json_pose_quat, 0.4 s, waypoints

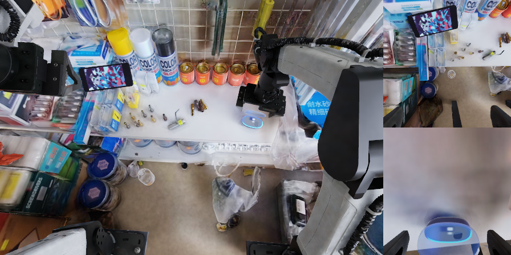R 403 -167 41, 4 0 -100, -21 -98 -1, 88. L 271 273 313, 45 1 -89, 0 -100 -1, 94. Camera 57 -7 575, 46 7 -89, 7 -100 -4
{"right": {"position": [0.403, -0.167, 0.041], "rotation": [0.001, -0.994, 0.105, -0.022], "gripper": 0.088}, "left": {"position": [0.271, 0.273, 0.313], "rotation": [0.006, -0.972, 0.003, -0.234], "gripper": 0.094}}

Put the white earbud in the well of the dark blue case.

{"right": {"position": [0.397, -0.164, 0.074], "rotation": [0.000, -0.994, 0.103, -0.027]}}
